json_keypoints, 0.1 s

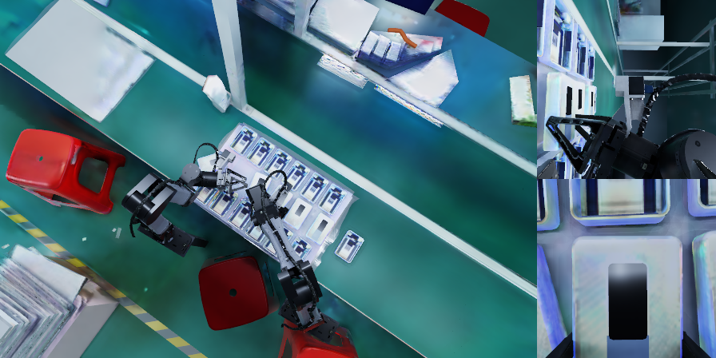R 301 -1 32, 41 -4 -91, -15 -99 -3, 67. L 299 130 125, 42 -91 -1, 1 -1 100, 93. Camera 113 -71 1317, 20 11 -97, 49 -87 0
{"right": {"points": [252.1, 3.3, 141.3, 307.8, 42.1, 33.1, 294.7, -44.2, 30.7]}, "left": {"points": [249.1, 238.7, 126.0, 300.0, 129.3, 180.9, 298.4, 130.0, 68.3]}}

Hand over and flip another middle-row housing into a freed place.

{"right": {"points": [252.6, 0.3, 132.4, 307.3, 30.2, 22.0, 293.7, -50.1, 23.6]}, "left": {"points": [249.2, 238.7, 126.1, 300.1, 129.3, 181.2, 298.3, 130.0, 68.0]}}
